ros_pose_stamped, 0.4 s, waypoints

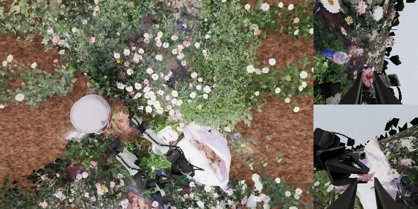R 254 -240 365, 96 21 18, 27 -88 -40, 36. L 273 -233 374, -14 -88 -45, -7 -45 89, 23. Camera 126 266 2015, 2 -2 -100, 100 0 2
right_pose: {position: {x: 0.2538, y: -0.2402, z: 0.3647}, orientation: {x: -0.635, y: 0.065, z: -0.731, w: 0.241}}
right_gripper: {position: 0.0356}
left_pose: {position: {x: 0.2733, y: -0.2328, z: 0.3741}, orientation: {x: 0.850, y: -0.066, z: -0.039, w: 0.521}}
left_gripper: {position: 0.0228}

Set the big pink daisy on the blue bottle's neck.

right_pose: {position: {x: 0.2564, y: -0.2409, z: 0.3702}, orientation: {x: -0.635, y: 0.060, z: -0.734, w: 0.234}}
right_gripper: {position: 0.0347}
left_pose: {position: {x: 0.2705, y: -0.2322, z: 0.3745}, orientation: {x: 0.848, y: -0.069, z: -0.048, w: 0.523}}
left_gripper: {position: 0.0215}
